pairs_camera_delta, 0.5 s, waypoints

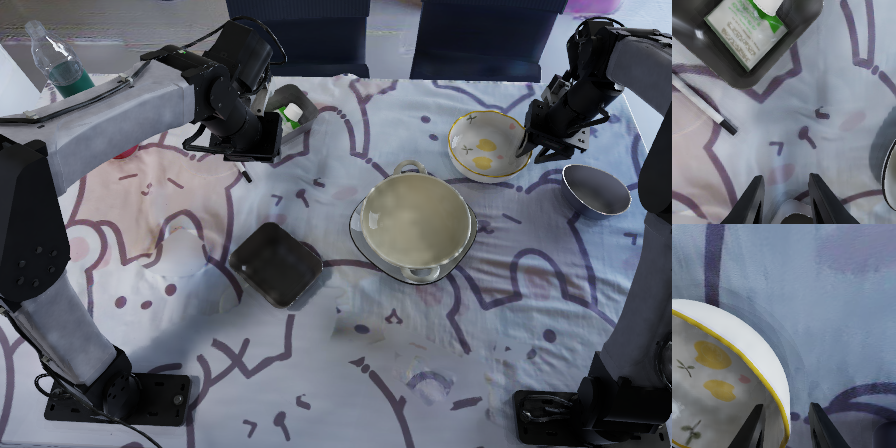R 345 -125 842, -20 41 89, 94 34 5, 34. L -112 -113 762, 22 20 95, 97 8 -24, 34. Camera 737, -2 -46 -89

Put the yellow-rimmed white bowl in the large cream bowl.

R: position x=+0 y=+0 z=+4 rotation rx=+0.1 ry=+0.2 rz=-0.1 grip=-34 | L: position x=-23 y=+122 z=-62 rotation rx=-9.4 ry=-9.8 rz=-37.1 grip=-1
